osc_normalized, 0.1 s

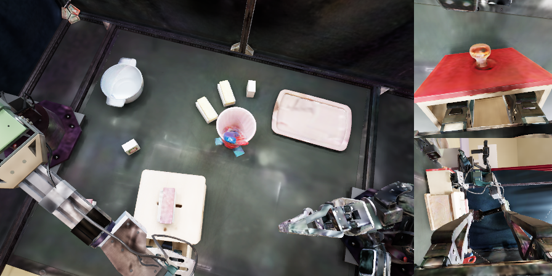R -72 -185 225, -50 87 -1, 0 1 100, 58. L -200 37 32, -1 5 -100, -13 99 5, 31. Camera -116 -45 723, 32 9 -94, 27 -96 0

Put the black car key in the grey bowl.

[0.000, 0.000, 0.000, 0.000, 0.000, 0.000, -0.89, -0.019, -0.003, 0.010, 0.000, 0.000, 0.000, 0.42]
